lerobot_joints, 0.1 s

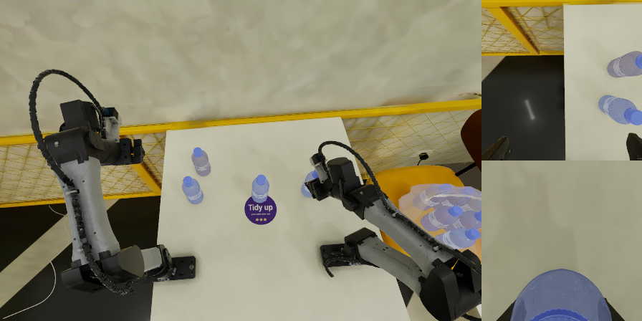R joints 20 52 27 -26 -1 -1, 240 -221 99, 59 23 -77, 36 -93 0, 59. L joints 14 77 98 -84 6 11, 272 360 315, 46 1 -89, 2 -100 0, 93. Camera -119 46 919, 49 -1 -87, -7 -100 -3
{"right_j1.pos": 20.2, "right_j2.pos": 51.6, "right_j3.pos": 26.8, "right_j4.pos": -26.1, "right_j5.pos": -0.7, "right_j6.pos": -0.6, "right_grip.pos": 63, "left_j1.pos": 13.7, "left_j2.pos": 77.0, "left_j3.pos": 98.1, "left_j4.pos": -84.5, "left_j5.pos": 5.7, "left_j6.pos": 11.3, "left_grip.pos": 100}

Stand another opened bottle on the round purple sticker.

{"right_j1.pos": 20.7, "right_j2.pos": 50.6, "right_j3.pos": 31.3, "right_j4.pos": -31.6, "right_j5.pos": -0.5, "right_j6.pos": -0.5, "right_grip.pos": 51, "left_j1.pos": 13.7, "left_j2.pos": 77.0, "left_j3.pos": 98.1, "left_j4.pos": -84.5, "left_j5.pos": 5.7, "left_j6.pos": 11.3, "left_grip.pos": 100}
